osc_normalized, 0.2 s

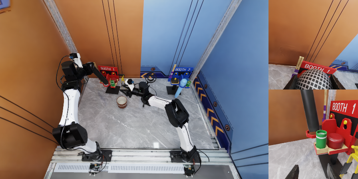R 442 144 209, 34 94 -6, 94 -35 0, 46. L 477 356 413, 97 -18 -17, -11 -93 35, 52. Camera -122 41 892, 63 1 -78, 1 -100 -1

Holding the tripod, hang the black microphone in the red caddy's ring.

[0.000, 0.000, 0.000, 0.000, 0.000, 0.000, 0.01, -0.002, 0.004, -0.026, 0.004, 0.000, -0.001, 0.77]
